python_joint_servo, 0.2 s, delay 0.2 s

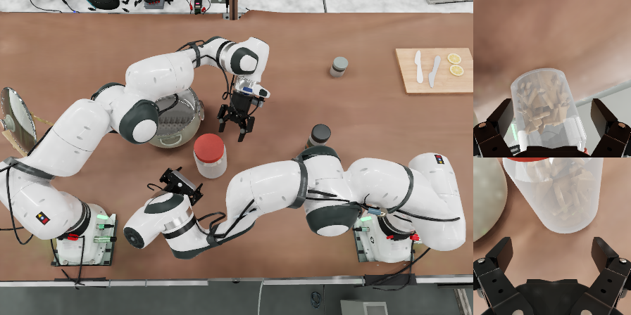R joints 86 59 11 -60 -52 89 151, 148 156 87, 70 -29 -65, -57 -78 -26, 88. L joints -42 68 -17 -47 -8 70 -11, 309 19 81, -70 29 -65, -57 -78 27, 88. Camera -223 -5 1148, 39 0 -92, 0 -100 0
right.servo_j([1.509, 1.037, 0.192, -1.056, -0.906, 1.545, 2.634])
right.gripper.move(0.088)
left.servo_j([-0.733, 1.179, -0.289, -0.813, -0.148, 1.217, -0.194])
left.gripper.move(0.088)

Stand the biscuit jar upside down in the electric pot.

right.servo_j([1.467, 0.992, 0.182, -1.197, -0.916, 1.631, 2.689])
left.servo_j([-0.690, 1.038, -0.299, -1.136, -0.149, 1.384, -0.158])
